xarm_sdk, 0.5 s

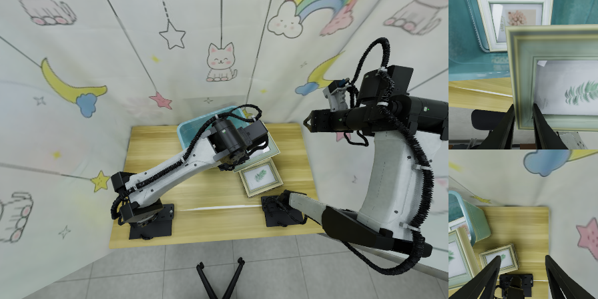R 272 -359 310, 46 -1 -89, -2 -100 0, 67. L 174 -61 216, 7 -13 -99, 32 -94 15, 27. Camera 46 -1 722, 33 -6 -94, -7 -100 4
right.set_servo_cartesian([271.8, -359.1, 309.7, -179.9, -27.5, -1.4])
right.set_gripper_position(606)
left.set_servo_cartesian([174.4, -61.2, 216.0, 171.4, -1.3, 19.1])
left.set_gripper_position(241)

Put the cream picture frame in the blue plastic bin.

right.set_servo_cartesian([271.7, -359.0, 309.8, -179.9, -27.5, -1.4])
right.set_gripper_position(612)
left.set_servo_cartesian([220.4, 5.5, 248.4, 169.1, -3.5, 19.1])
left.set_gripper_position(0)
